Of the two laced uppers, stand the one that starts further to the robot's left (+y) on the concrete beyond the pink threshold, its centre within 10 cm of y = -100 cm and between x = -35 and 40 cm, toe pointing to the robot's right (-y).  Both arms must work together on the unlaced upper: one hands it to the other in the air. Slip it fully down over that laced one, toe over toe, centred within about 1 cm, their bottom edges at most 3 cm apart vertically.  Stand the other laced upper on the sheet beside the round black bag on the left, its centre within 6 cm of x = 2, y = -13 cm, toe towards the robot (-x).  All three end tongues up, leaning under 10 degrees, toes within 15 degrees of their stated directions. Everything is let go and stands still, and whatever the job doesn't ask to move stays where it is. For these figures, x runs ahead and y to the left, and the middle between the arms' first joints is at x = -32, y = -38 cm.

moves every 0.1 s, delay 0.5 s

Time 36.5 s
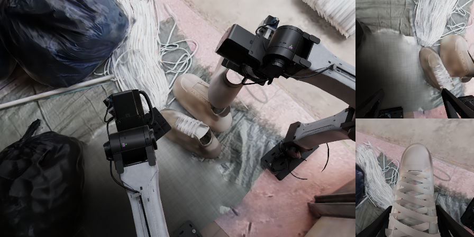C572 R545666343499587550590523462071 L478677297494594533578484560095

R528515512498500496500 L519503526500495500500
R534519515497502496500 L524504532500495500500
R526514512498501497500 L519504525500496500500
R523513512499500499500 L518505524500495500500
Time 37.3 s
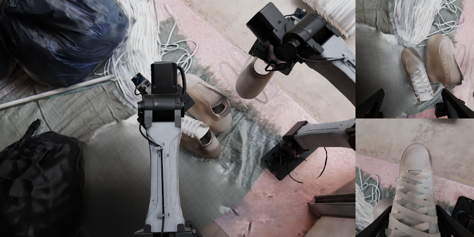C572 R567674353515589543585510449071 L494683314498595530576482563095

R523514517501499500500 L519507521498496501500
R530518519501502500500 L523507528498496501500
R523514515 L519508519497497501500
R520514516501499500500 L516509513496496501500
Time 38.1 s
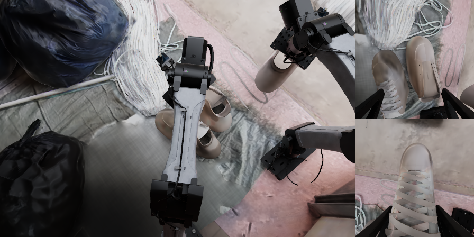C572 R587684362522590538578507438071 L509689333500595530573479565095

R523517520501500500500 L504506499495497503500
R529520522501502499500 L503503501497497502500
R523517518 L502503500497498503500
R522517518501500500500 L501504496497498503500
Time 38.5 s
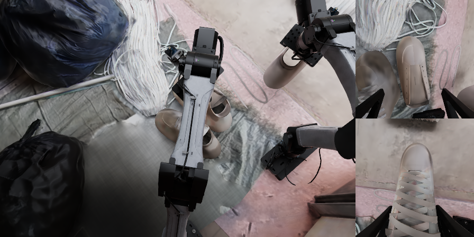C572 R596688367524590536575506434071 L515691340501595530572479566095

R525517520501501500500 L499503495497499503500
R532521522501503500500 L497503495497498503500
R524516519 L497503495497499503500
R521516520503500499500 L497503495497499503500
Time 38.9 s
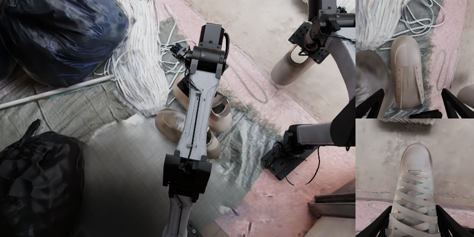C572 R605694372527590533571505430071 L518692342501596528571479567095

R521519521504500499500 L497502496498499502500
R521521519503501500500 L499501498
R516526513
R507526509
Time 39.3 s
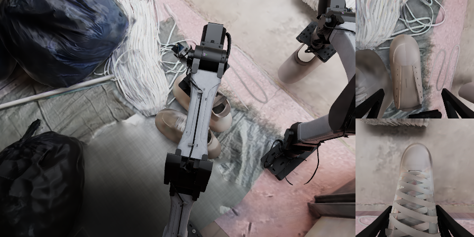C572 R615700376529591530567503426071 L519693342501596528571480568095

R501525506502498500500
R500522506502498500500
R500514506503498500500
R500512505503498500500
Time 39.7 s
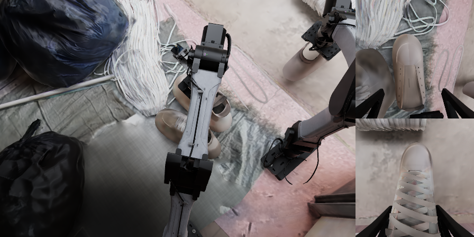C572 R622706381531591529564503424071 L518693341499597526571482568095

R500511504502498500500
R499513502
R499515501
R499514500
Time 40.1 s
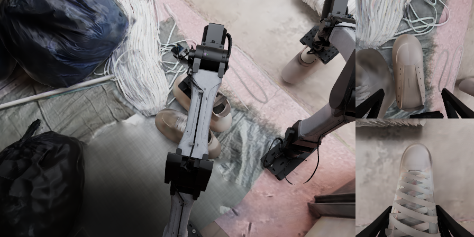C572 R623713382531591529564503423071 L518693341498597526571483569095

R499511500
R499509501
R499509501
R499509500
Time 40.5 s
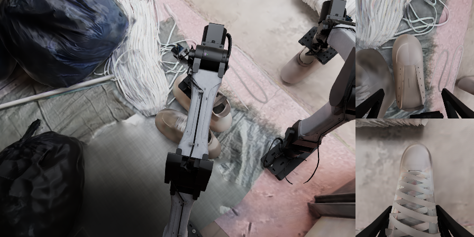C572 R623716383531590530564504424071 L518693342498597526571483569095

R499508499
R499506499
R499505500
R499505499
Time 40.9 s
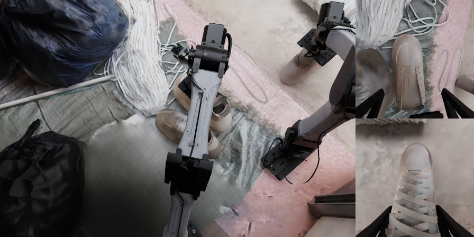C572 R623718383531590530564504424071 L518693342498597526571483569095

R499506499
R499505499
R499503500
hold
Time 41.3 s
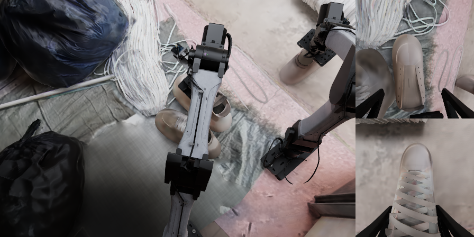C572 R623718383531590531564504424071 L518693342498597526571483569095

hold
hold
hold
R500501499500500500523 L501510499496500501500
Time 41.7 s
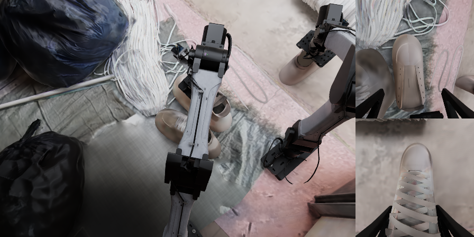C572 R623720383530590531565504424071 L518693342498597526571483569095

R500501499500500500523 L502519498493500501500
R500500499500500500514 L502534497489500502500
L502543495486500502500
R500499498 L502532495490500501500
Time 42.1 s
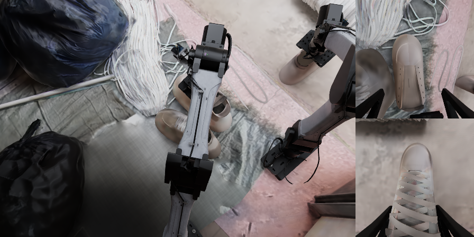C572 R623720383530590531566504425071 L518693342498597526571483569095

R499493497 L501526496492500501500
R497487496 L500520496494500501500
R495472494500500499500 L500517497495500501500
R494457494 L500516497495500500500
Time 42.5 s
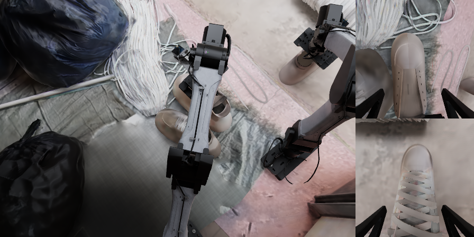C572 R623720383530590532566505425094 L518700342497598520571488569095

R497455497502501497500 L500509497
R492452499503499494500 L500502497
R488455495502498492500 L500499497
R488458493502499491500 L500499498
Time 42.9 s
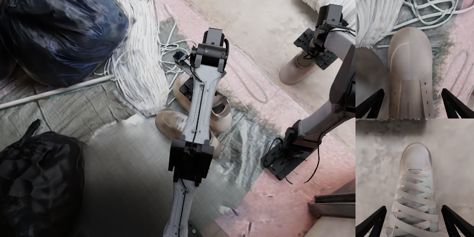C572 R623720382530590530566503425094 L519709342496599513571494570095

R482457495505496491500 L500499497499500500494
R476458497507493490500 L500499497499500500494
R473463498507492491500 L500500497499500500488
R471465498508490491500 L500500498499500500488
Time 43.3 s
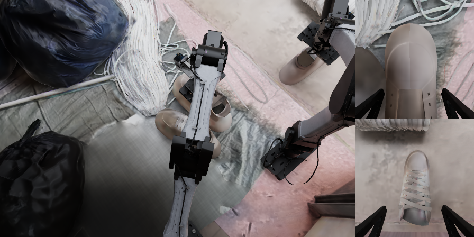C572 R621709382532589533567503426094 L519712342496599510571496570095

R470467498508489492500 L500500499500500500488
R472470498508490492500 L501500500500500499488
R476475497507491493500 L501500500500500500494
R481479496505492493500 L501500500500500500494
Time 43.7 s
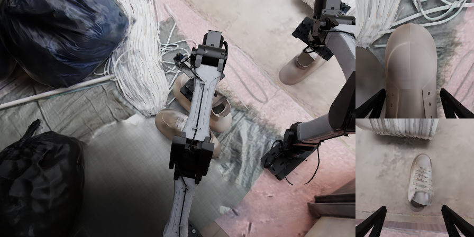C572 R613699381535585539574501432094 L519712342495599509571497570087

R490485496503496494500 L500495500501500499494
R497489496502498495500 L501491500502500499504
R502492496502500496500 L501483500504500499500
R503492497502501497500 L500476500506500499500
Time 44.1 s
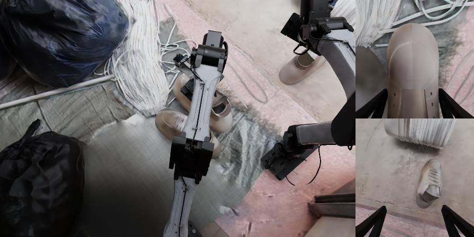C572 R602690382533579551582502443094 L518712342495599509571497570082

R502492497502501498500 L500471501507500498500
R502492497 L500467501508500498500
R501493497 L500467503509500498500
R500495498 L500468503509500499500
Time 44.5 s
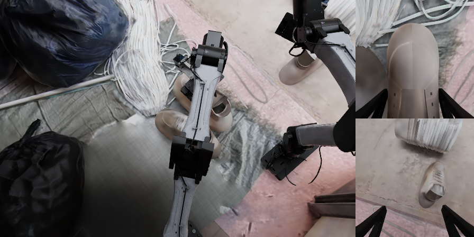C572 R598688382533577555585501448094 L518712342495599509571497570083

L500470504509500499500
L500472504508500499500
L499472504508500499500
L499473504508500499500
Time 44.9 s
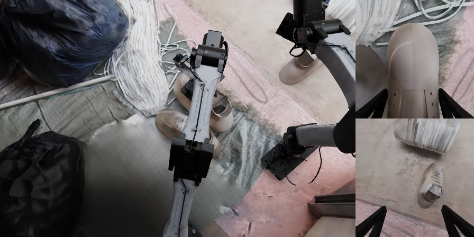C572 R598687381534576556585500448094 L519710341496599510571495570083

L499474504508500499500
L500475504507500499500
L500478503507500500500
L499479503506500500500
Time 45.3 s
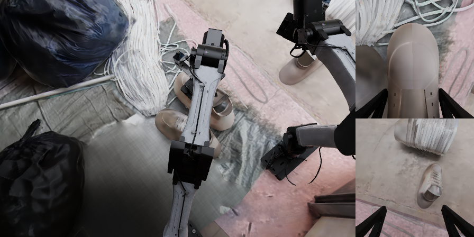C572 R598686381535575556585500448094 L519706341497599513571493570083

L499479503506500500500
L499479504506500500500
L499480504506500500500
L499484503505500500500
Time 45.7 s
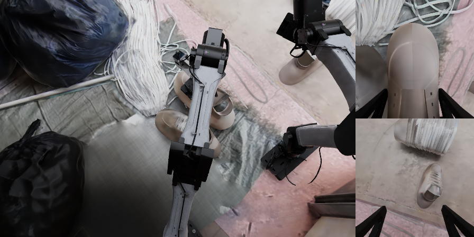C572 R598686381535575556585499448094 L519705341498599515571491570083

L499490502503500500500
L499497502
L499503501
L499506500
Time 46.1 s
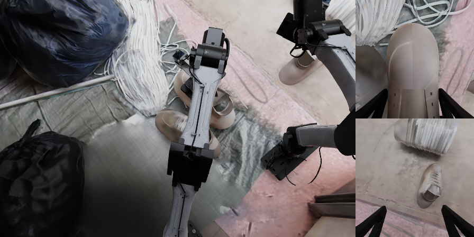C572 R598686381535575556585499448094 L519703341498599516571490570083

L499507500
L499507499
L499507499
L500507500
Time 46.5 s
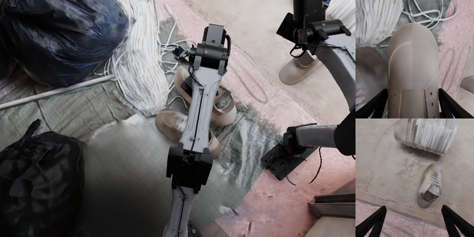C572 R598686381535575556585499447094 L519698342499598521571486569083

L500507500
L500507500
L500507500
R495500502500497499500 L498501500500500500500
R490498502501495498500 L496494499502499500500
R479496504503491497500 L490480497505499500500
R472493505505487495500 L485465496508498499500
R477492505505489495500 L485455498511498499500
R478492503506489494500 L480443498514497499500
R478491501507488494500 L478443496514497499500
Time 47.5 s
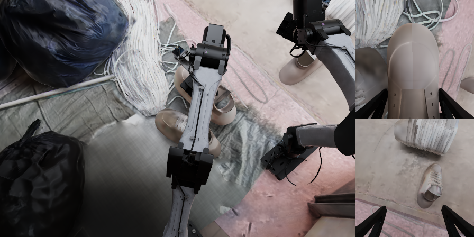C572 R598686381534575556586500448094 L519698342498598520571487569083

R472490500508486493500 L475445494513497500500
R482492500506490494500 L480458495510498500500
R482491499507490494500 L477461493509498501500
R480491497508489494500 L473462491509498501500
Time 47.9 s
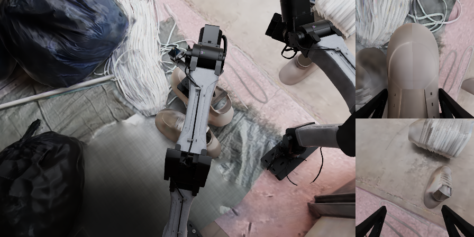C572 R588684382528573562591500459094 L515695341497598522569486571083

R472489495509486494500 L467457488510497501500
R481490496507490495500 L473461490509498501500
R482489496508490495500 L471463490510498502500
R480489493508490495500 L469469489509497503500
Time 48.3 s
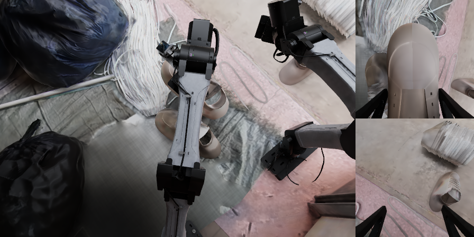C572 R579682383522569569596498471094 L509683340497595531566479572083

R472488490510487495500 L463470487509496503500
R481490493508491496500 L470471493510497502500
R483490493508491496500 L468471494512497503500
R482489491509490496500 L467475494513497504500
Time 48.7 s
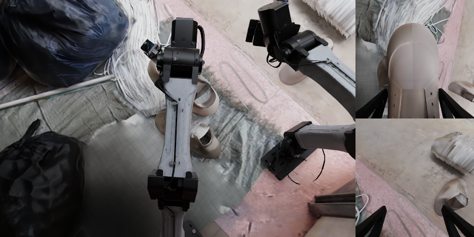C572 R570680381515564575599496484094 L500676338494593536563476574083

R475488486510487496500 L461476491513496505500
R482489489509490497500 L467475496513497504500
R480487488510490498500 L468472498515497505500
R477487485511489498500 L470474499516498505500
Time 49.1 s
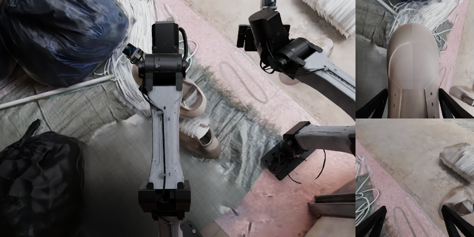C572 R561677378506559581600494497094 L489672334490592537559475577083

R474487481511487498500 L470477497515498505500
R474485479511487498500 L474475499514498505500
R474483478512487499500 L480475502514499505500
R475484478512487499500 L487477503512500504500
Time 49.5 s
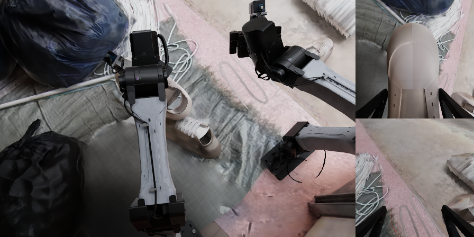C572 R552674374497553585599491509094 L478671330486590541556473579083

R476486476512487499500 L492479503510501503500
R476485475512487499500 L495479503509501503500
R476485473512487500500 L498480503509501503500
R476484472512488501500 L499481502508501502500
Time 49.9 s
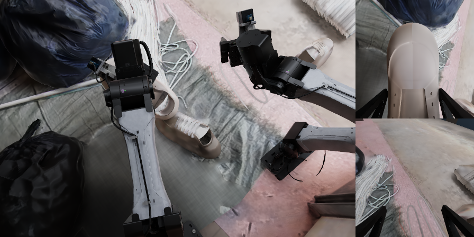C572 R542671367484546587596489524094 L469669327481587546553470579083

R477485471511488501500 L499481502508501502500
R477485470511488501500 L499480502508501502500
R487488481509492501500 L499482501507501502500
R487489480508493501500 L499488501505501501500
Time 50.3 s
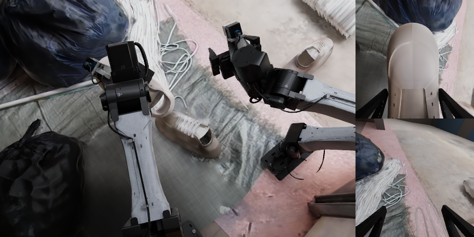C572 R532667358469538587591485539094 L467669327479585548553469579083

R485489477508492501500 L499496501
R479489468509489501500 L499503502
R485491477508492501500 L500505501
R485494477508493500500 L501503501
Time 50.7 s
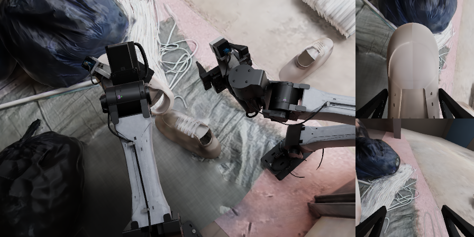C572 R522664347455531584583482552094 L467666328479583551554466577083

R483496475507492499500 L501503501
R479496468508490499500 L501503501
R484496476506493499500 L500503501
R485494476507494500500 L500503501
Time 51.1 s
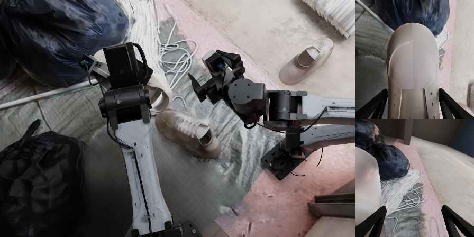C572 R516660338445525579577479560094 L466663328478581555554464576083

R484493473507493501500 L500503501
R481490467507491502500 L500503501
R485490475505493502500 L500503501
R488489479505495502500 L500502501
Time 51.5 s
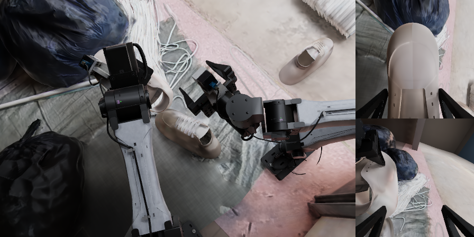C572 R509659328436521574569475567094 L467663328478581555555463575083

R490487482504496503500 L500502501
R490488481504496503500 L500502501
R492490485504497503500
R493491488503498503500
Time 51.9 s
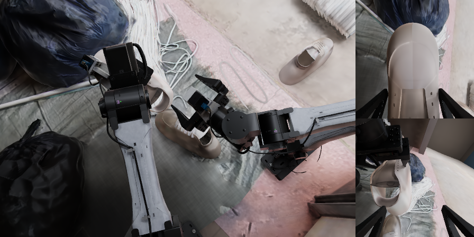C572 R503659317429519568561469573094 L467663328478581555555463575082

R495491492503499503500
R496491493502499503500
R496491493502499503500
R496491493502499503500
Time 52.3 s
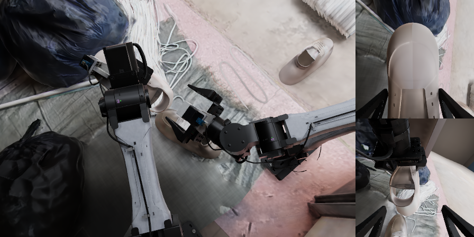C572 R500658310425517564556466576094 L467664328479581554555464576082

R496492493502499502500
R497492494501499502500
R498492497
R499493499
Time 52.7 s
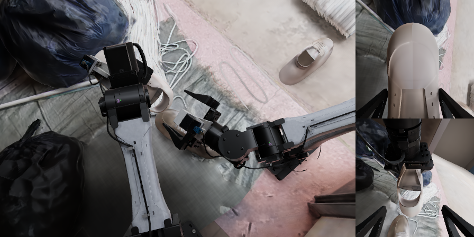C572 R498658307423516562554465576094 L467664328479581554555464576082

R500495501
R500496501
R500496501
R500496501
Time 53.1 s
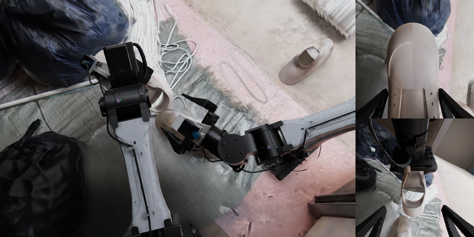C572 R497658304422515561553464577094 L467664328479581554555464576082

R500496501
R500497501
R500498500
hold
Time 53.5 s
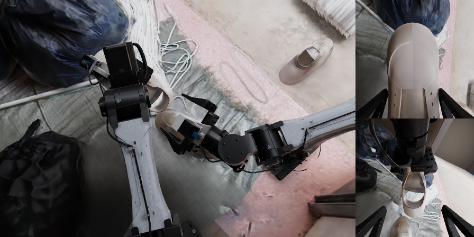C572 R497657304422515560553464577094 L467664328479581554555464576082

hold
hold
hold
R495505506501499502500
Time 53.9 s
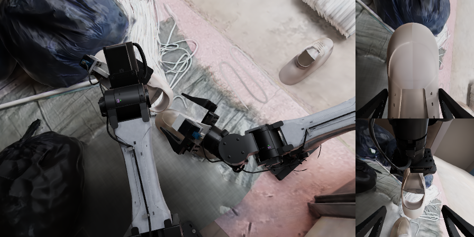C572 R496656304422514561553465577094 L467664328479581554555464576082

R490509511502498504500
R482519518504496506500
R476528523505495506500
R476525518505494506500
R477514514504493507500
R479505510502493507500
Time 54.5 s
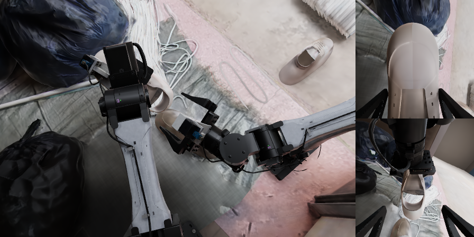C572 R496655305422512561554466577094 L467664328479581554555464576082

R482503511501494506500
R486505508501495504500
R487505505501496502500
R488503504501496502500
